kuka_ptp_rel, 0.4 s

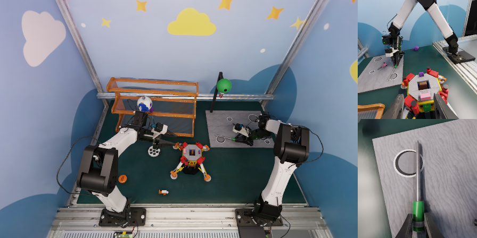R joints -15 122 81 -43 -40 -86, 413 -301 30, 23 60 -77, 95 -31 4, 15. L joints -10 94 61 -28 81 69, 283 83 220, -11 -98 -13, -98 13 -13, 42. Camera -138 74 882, 64 -2 -77, 0 -100 2

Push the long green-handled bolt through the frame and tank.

R: PTP_REL {A1 0.17, A2 -12.32, A3 -9.45, A4 -9.02, A5 -2.26, A6 -8.43}
R: GRIP(0.0)
L: GRIP(42.2)
